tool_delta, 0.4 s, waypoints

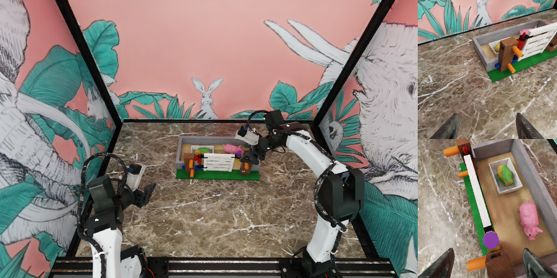R 153 704 504, -63 76 16, 31 6 95, 80. L -227 689 359, 37 49 79, 90 0 -43, 64. Camera 884, 0 77 64, 100 -1 0

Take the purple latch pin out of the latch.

R512504519494503498501 L500500500500500500501
